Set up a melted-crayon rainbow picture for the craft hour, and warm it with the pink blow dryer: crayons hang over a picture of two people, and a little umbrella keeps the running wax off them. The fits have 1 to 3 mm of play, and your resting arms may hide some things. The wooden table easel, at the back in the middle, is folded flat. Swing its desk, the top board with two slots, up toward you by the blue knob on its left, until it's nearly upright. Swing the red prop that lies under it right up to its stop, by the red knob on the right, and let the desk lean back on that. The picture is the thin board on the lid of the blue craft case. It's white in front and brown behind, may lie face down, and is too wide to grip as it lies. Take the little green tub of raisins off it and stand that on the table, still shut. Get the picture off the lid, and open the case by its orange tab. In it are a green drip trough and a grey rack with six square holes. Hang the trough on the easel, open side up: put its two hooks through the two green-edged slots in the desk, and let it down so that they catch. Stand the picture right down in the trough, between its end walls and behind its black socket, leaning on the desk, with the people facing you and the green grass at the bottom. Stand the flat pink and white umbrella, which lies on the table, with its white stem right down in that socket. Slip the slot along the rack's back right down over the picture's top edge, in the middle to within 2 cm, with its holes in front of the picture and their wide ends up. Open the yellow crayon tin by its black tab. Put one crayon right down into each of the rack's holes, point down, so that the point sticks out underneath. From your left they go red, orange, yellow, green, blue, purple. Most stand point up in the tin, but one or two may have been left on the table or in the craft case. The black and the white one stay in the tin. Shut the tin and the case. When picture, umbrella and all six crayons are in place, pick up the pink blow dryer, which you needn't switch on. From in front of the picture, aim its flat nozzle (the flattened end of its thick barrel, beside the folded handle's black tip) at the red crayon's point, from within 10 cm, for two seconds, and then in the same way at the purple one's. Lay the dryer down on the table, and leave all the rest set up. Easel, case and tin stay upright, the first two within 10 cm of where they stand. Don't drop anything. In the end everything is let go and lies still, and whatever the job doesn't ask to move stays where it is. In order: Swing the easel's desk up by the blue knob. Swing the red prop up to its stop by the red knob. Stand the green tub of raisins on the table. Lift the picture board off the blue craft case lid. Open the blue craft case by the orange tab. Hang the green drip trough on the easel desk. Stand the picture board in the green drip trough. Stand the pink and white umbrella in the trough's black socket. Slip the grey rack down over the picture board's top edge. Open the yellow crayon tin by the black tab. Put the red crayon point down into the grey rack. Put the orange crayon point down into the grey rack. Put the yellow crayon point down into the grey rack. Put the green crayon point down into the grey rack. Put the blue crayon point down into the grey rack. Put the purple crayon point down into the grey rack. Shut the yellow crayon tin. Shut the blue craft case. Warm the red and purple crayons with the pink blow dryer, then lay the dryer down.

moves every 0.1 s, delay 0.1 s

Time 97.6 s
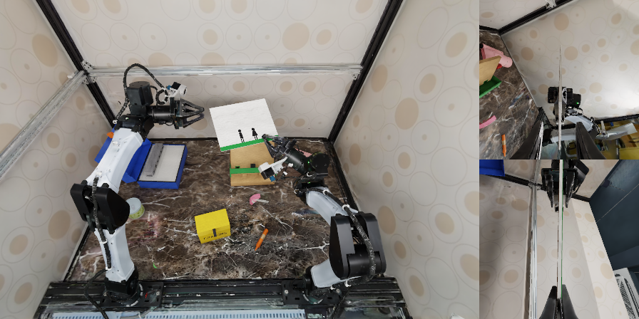C550 R514626384421470553512407465004 L467614399599507515512407465033

R500502501
R500502501
R500502501
R500503501
R500503501
R500503501
R500503501
R500503501
R500503501 L510499501
R500503501 L519499502
R500503501 L520498502501501500500
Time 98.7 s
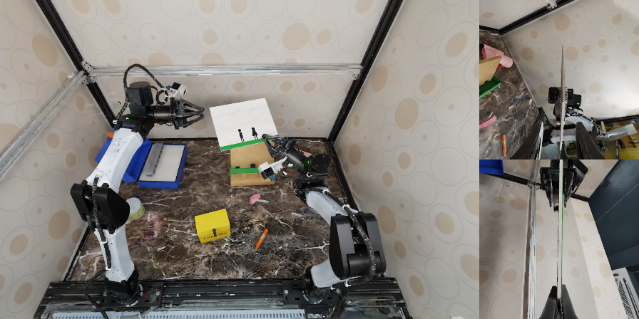C550 R514626384421470553512407465004 L467614400598507516512407466033

R500503501 L522498503
R500503501 L520499505
R500503501 L517504509
R500502501 L513508510
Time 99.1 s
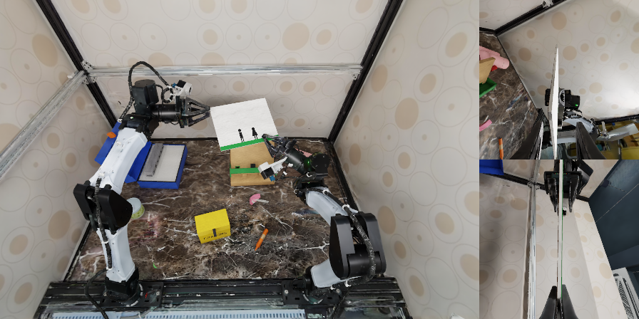C550 R514626384421470553512407465004 L473612398599507515512408463033

R500503501 L512508509
R500502501 L512507509
R500502500 L514505507
L515504507
